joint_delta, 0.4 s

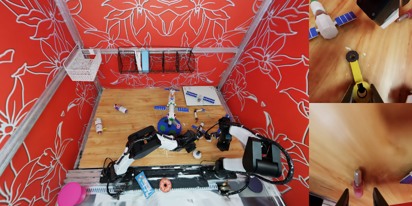R joints -12 76 35 -53 15 -71, 147 -378 23, -13 -23 -97, 86 -52 1, 37. L joints -70 121 69 6 -2 -3, 181 -185 20, 27 -65 -71, -92 -39 1, 25. Camera -148 96 863, 64 -2 -77, -3 -100 1

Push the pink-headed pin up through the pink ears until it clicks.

R501504484516506496499 L500500500500500500475
